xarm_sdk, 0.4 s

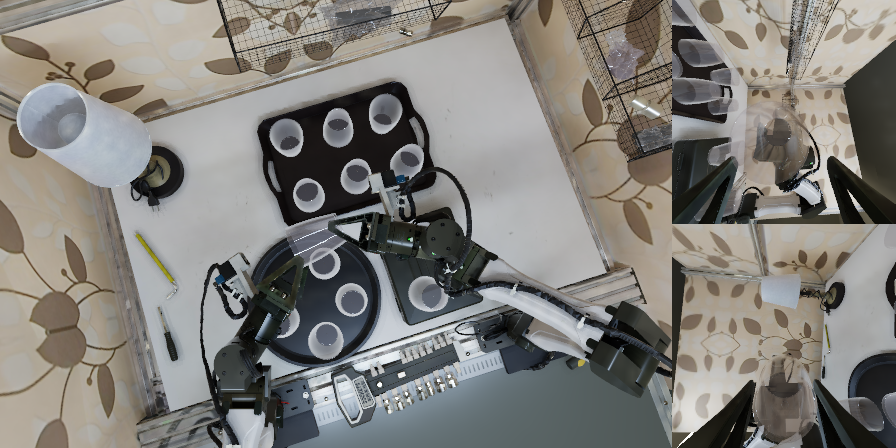R 326 41 280, 46 89 -3, 6 -6 -100, 60. L 282 123 287, 65 -76 5, -4 3 100, 94. Camera 254 64 974, 11 -3 -99, -29 -96 0
right.set_servo_cartesian([325.6, 41.5, 279.7, -91.8, -4.6, -27.4])
right.set_gripper_position(542)
left.set_servo_cartesian([282.0, 122.8, 286.5, 87.0, -0.7, 40.7])
left.set_gripper_position(847)

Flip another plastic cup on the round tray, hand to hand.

right.set_servo_cartesian([319.1, 69.6, 265.8, -105.2, -24.0, -14.6])
right.set_gripper_position(181)
left.set_servo_cartesian([327.9, 181.7, 273.4, 90.0, 1.9, 43.7])
left.set_gripper_position(850)
